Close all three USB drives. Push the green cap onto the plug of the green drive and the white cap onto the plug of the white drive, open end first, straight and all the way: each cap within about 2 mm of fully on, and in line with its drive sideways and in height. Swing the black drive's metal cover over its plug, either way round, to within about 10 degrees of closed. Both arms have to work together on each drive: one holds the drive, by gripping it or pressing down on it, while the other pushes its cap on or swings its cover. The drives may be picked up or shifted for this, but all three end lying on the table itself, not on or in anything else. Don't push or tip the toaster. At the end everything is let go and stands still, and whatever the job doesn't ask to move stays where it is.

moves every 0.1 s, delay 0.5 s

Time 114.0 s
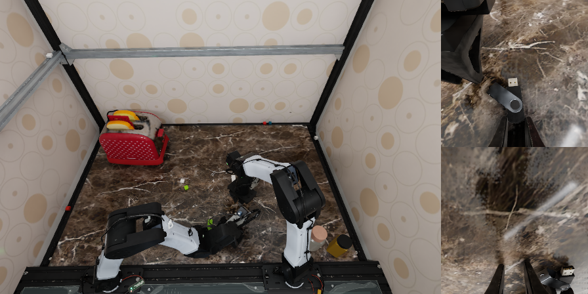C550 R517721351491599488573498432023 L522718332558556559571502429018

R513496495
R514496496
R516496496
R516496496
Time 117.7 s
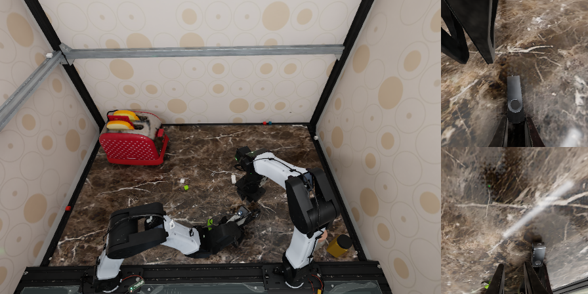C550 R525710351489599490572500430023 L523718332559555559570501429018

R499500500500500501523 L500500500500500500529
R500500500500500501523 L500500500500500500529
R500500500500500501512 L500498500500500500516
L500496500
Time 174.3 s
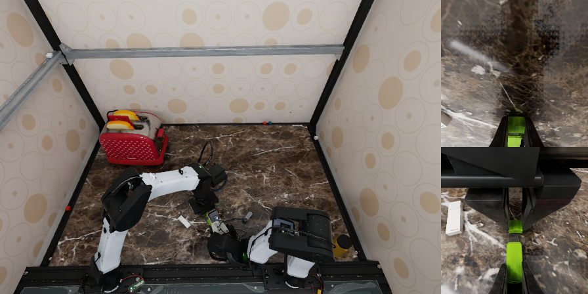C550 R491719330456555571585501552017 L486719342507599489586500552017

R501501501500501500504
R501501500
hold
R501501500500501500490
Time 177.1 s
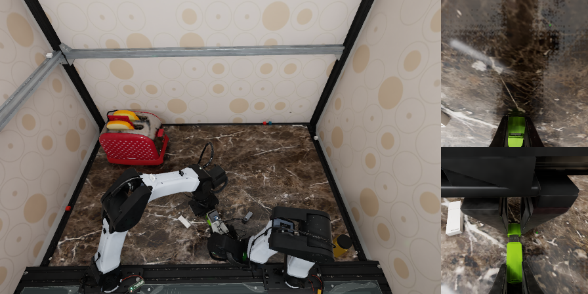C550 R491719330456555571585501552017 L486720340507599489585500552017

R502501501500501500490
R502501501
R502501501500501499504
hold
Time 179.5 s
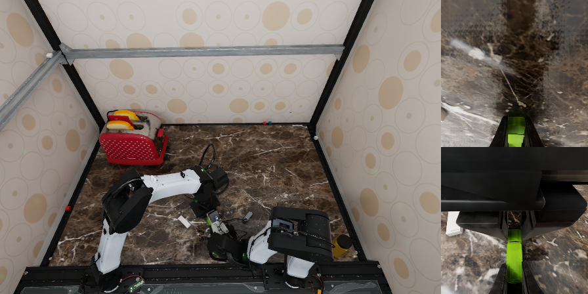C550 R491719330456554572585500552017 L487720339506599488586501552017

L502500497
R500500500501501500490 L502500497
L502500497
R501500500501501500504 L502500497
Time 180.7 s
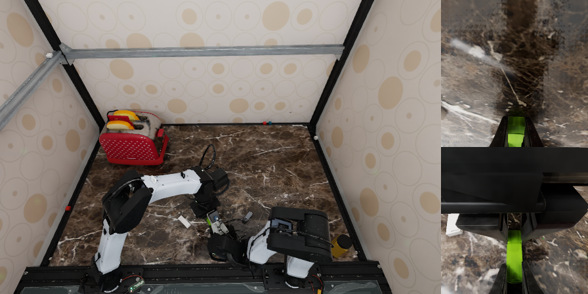C550 R491719330456554572586501552017 L487720339506599488585501552017

R501500500501501500504 L501500497
L501500498
L501500498
R501500500501501500490 L501500498
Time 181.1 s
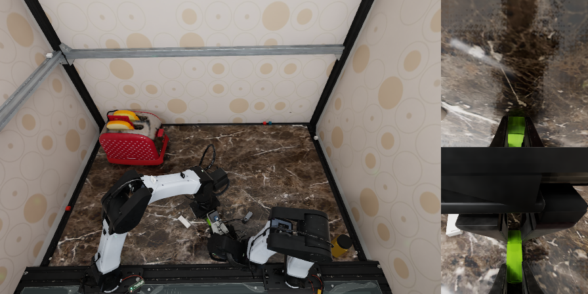C550 R491719330456554572586501552017 L487720339506599489585500552017

L501500498
R501500500501501500530 L501500498499501500530
R501500500501501500530 L501500498499501500530
R500500500501501500520 L499500501500500501518
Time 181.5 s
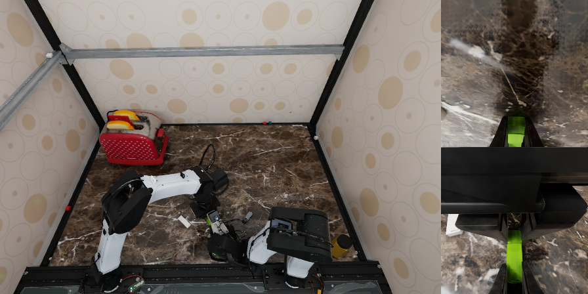C550 R491719330456554572586500552017 L487720339506599489585500552017

L495500509503499503500
L493501511504499503500
L495501510504500503500
R500498499 L496499509504500502500
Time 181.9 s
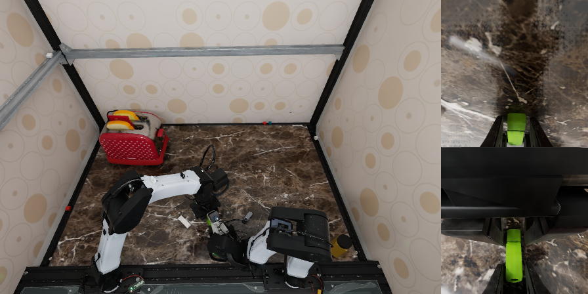C550 R491719331457554572586500551035 L489719337508599486586500552037

R500496499 L497497508503500502500
R500493499 L498493507
R500489499 L499489506
R500485499 L501487506
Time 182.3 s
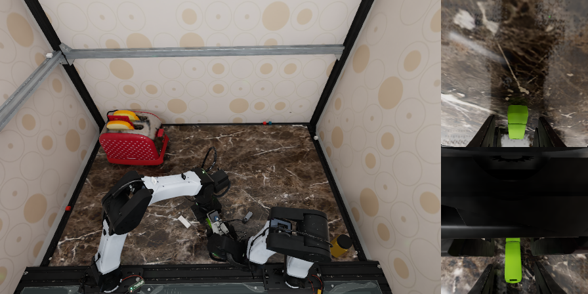C550 R491719331457554573586500551045 L489719335509598484586501551046

R499481500 L501486506
R500475498502502503500 L501486506
R500470497503502504500 L501487506
R503460491504503506500 L501486507503499499500
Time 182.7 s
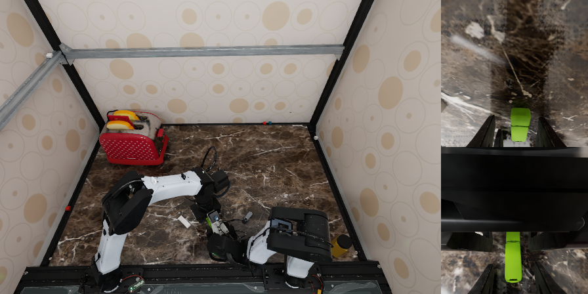C550 R491719330457555572586499552045 L488719335506599485586502551046

R504449488505505509500 L501485508503499498500
R503444488506507512500 L498478514503499498500
R505444493507509512500 L495472520503499498500
R503455502508511511500 L493468523503500497500
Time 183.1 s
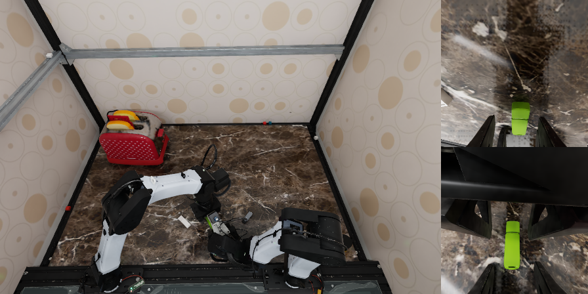C550 R494719327459561568583495555045 L488717335505599484586503551046

R500463508508511512500 L492470521503500498500
R496467512508511513500 L491474516
R490465513508510515500 L493476512
R486462512508509517500 L495478511502501498500
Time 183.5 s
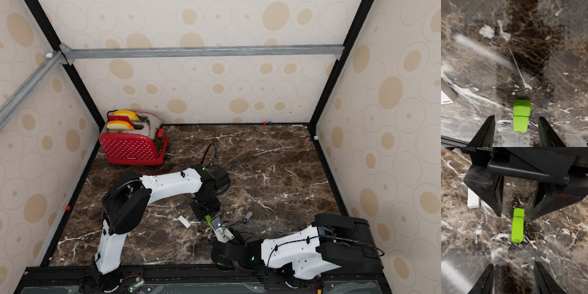C550 R497712318456563564580495560045 L487715337505599484586504551046

R484461512509509518500 L497482509502501498500
R482460512509508519500 L498483509503501498500
R482460513509508519500 L498483508503501498500
R482460513509508520500 L498483510503500498500
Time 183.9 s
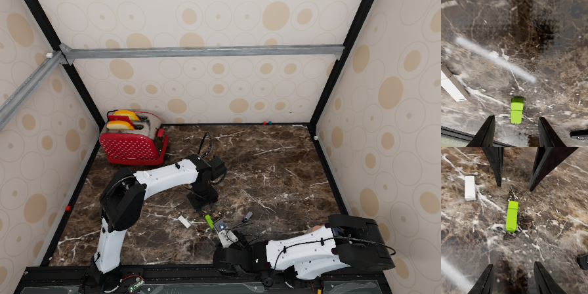C550 R501712317461566565581490558045 L485710343506599484585503552046

R483463512508508518500 L497482511503500498500
R488472510507507514500 L498483511503500498500
R493483508505505509500 L499486508503500498500
R498491505504503505500 L499489506503500498500
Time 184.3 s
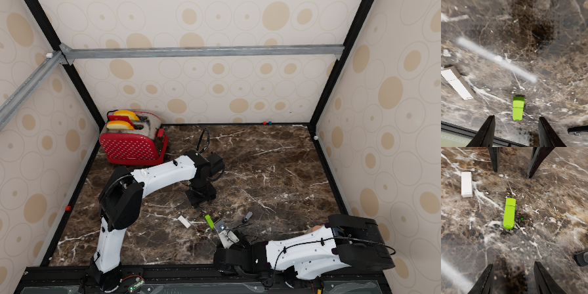C550 R501711317462565565581490558045 L484707344505599484586504551046

R500496503502502502500 L500490505503500498500
L500490505503500498500
L500490505503500498500
R501502499 L500491505503500498500
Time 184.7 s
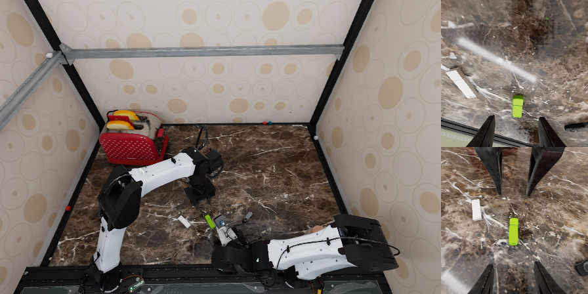C550 R497703320457556571585499553045 L483705346506599484586503551046

R501502499 L501491504
R500502499 L501494503
R501502499 L501497502
R501502499
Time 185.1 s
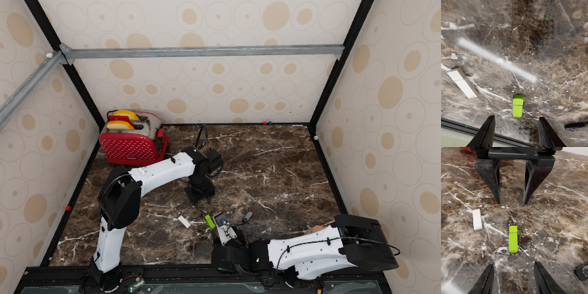C550 R496701321457553573586500551045 L483705346505599484586503551046

R500502499
R501502499
hold
hold
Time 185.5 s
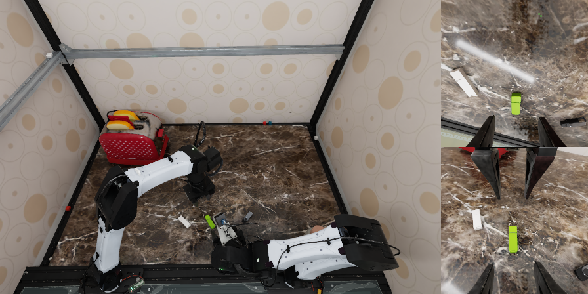C550 R496701321457553573586500551045 L483703347507599487586501551046

hold
hold
hold
hold
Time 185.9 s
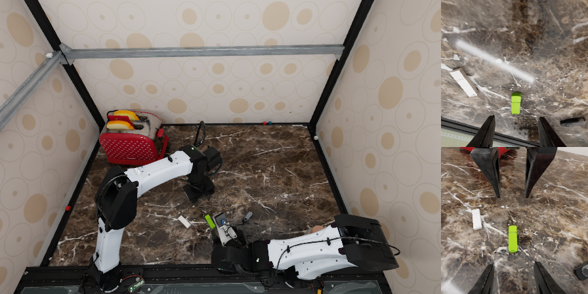C550 R497702321457554573586499551045 L483703347507599487586501551046

hold
hold
hold
hold
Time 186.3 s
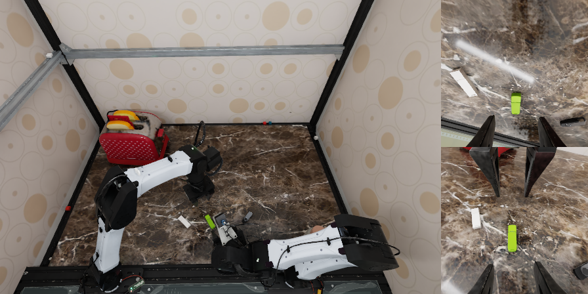C550 R497702321457554573586499551045 L483703347507599487586501551046

hold
hold
hold
hold
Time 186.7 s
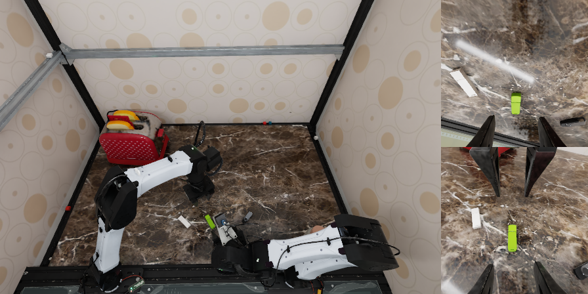C550 R497702321457554573586499551045 L483703347507599487586501551046

done
